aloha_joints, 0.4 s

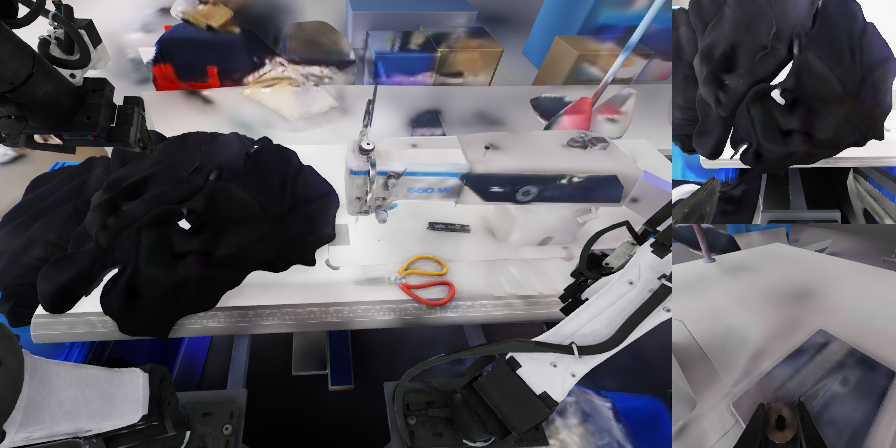R joints -61 125 35 69 -15 -6, 260 -595 20, 67 -67 -34, -71 -71 0, 20. L joints 11 78 98 -84 5 12, 278 262 310, 45 1 -89, -1 -100 -1, 92. Camera -80 -9 565, 64 -5 -76, -5 -100 2
[0.199, 1.358, 1.704, -1.464, 0.092, 0.202, 1.00, -1.062, 2.178, 0.612, 1.200, -0.254, -0.099, 0.22]

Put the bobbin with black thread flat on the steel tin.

[0.199, 1.358, 1.704, -1.464, 0.092, 0.202, 1.00, -1.060, 2.179, 0.612, 1.202, -0.254, -0.098, 0.44]
